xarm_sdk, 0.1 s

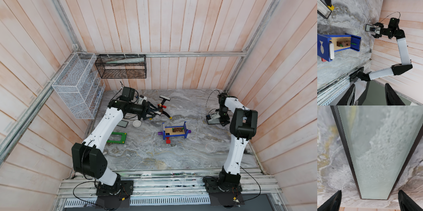R 420 -430 19, -2 -25 -97, 100 2 -3, 83. L 323 70 274, 12 -87 -48, 20 -45 87, 44. Camera -117 59 880, 63 -1 -78, -2 -100 0
right.set_servo_cartesian([419.7, -430.1, 18.8, -178.4, 14.7, 91.3])
right.set_gripper_position(762)
left.set_servo_cartesian([323.2, 70.2, 273.8, 119.1, 6.8, 11.8])
left.set_gripper_position(408)

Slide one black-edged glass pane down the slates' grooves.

right.set_servo_cartesian([427.0, -437.5, 24.0, -182.1, 14.9, 90.4])
right.set_gripper_position(771)
left.set_servo_cartesian([323.1, 70.3, 273.9, 119.0, 6.7, 11.8])
